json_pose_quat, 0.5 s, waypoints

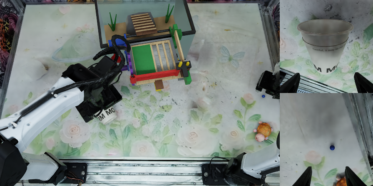R 288 -451 65, 2 -10 -100, -46 -88 8, 57. L 215 145 99, -2 -3 -100, 58 -81 2, 93. Camera -1 3 844, 34 2 -94, 1 -100 -2
{"right": {"position": [0.288, -0.451, 0.065], "rotation": [0.045, 0.970, -0.239, 0.021], "gripper": 0.057}, "left": {"position": [0.215, 0.145, 0.099], "rotation": [0.013, 0.952, 0.305, -0.013], "gripper": 0.093}}

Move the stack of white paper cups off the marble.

{"right": {"position": [0.294, -0.470, 0.062], "rotation": [0.001, 0.967, -0.254, 0.002], "gripper": 0.056}, "left": {"gripper": 0.094}}
